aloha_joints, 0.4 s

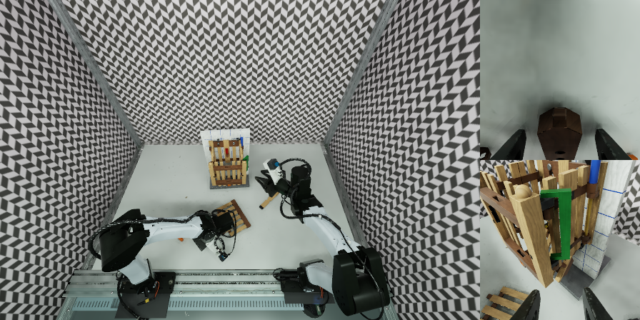R joints 11 70 40 12 -36 -10, 345 -137 226, 64 72 -27, 74 -67 -2, 35. L joints -61 98 54 -48 -15 76, 164 94 15, 19 17 -97, -67 74 0, 57. Camera -113 -59 887, 63 1 -77, 0 -100 -1
[-1.063, 1.706, 0.942, -0.842, -0.267, 1.332, 0.63, 0.188, 1.227, 0.694, 0.209, -0.633, -0.176, 0.39]

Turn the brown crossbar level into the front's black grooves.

[-1.063, 1.706, 0.942, -0.840, -0.267, 1.332, 0.19, 0.188, 1.227, 0.694, 0.209, -0.633, -0.176, 0.39]
